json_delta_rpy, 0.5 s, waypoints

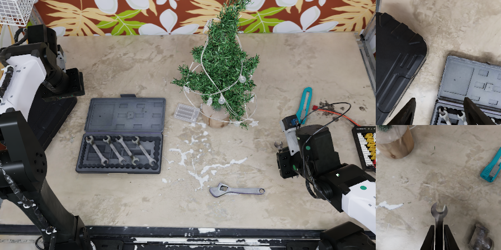R 251 -214 75, 64 19 -74, 29 -96 1, 12. L 409 372 132, 31 6 -95, 21 -98 1, 59. Camera -119 1 853, 50 5 -86, 2 -100 -4

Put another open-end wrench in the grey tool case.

{"right": {"position": {"x": -71.5, "y": 130.1, "z": 37.4}, "rotation": {"roll": 3.0, "pitch": -6.4, "yaw": -1.4}, "grip": 0.00}, "left": {"position": {"x": -0.1, "y": 0.0, "z": 0.1}, "grip": 0.66}}
